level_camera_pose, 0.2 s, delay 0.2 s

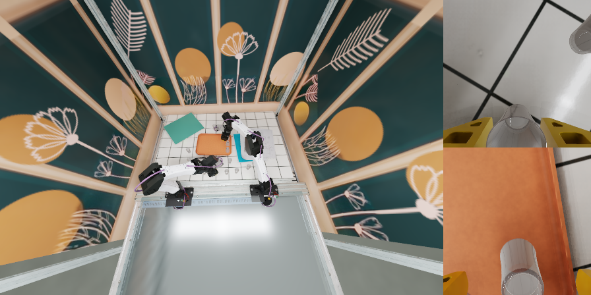R 5 890 627, -32 94 12, 22 -5 97, 70. L -67 898 316, 37 90 23, 52 0 -85, 32. Camera 946, -2 87 49, 100 2 0
R501722407468594512522495597070 L483725329537590523552500415032

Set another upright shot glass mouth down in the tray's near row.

R501716406465593515522493597070 L483719329543586526553500415018
